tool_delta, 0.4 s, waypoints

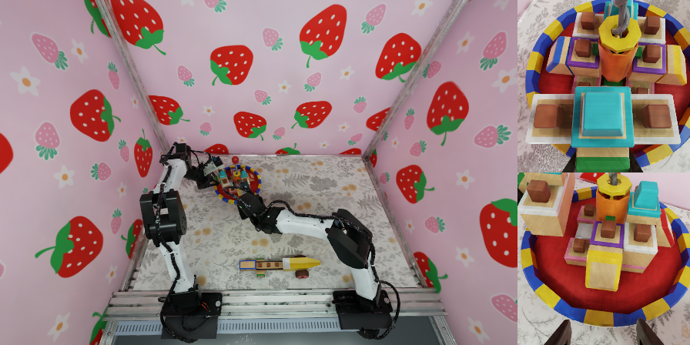R -44 774 479, -33 54 77, 91 -5 42, 49. L -179 753 565, 59 75 28, 40 2 -92, 31. Camera 904, 1 78 63, 100 -2 0

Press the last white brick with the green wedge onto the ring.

R500500500500500500501 L510509509495508501469
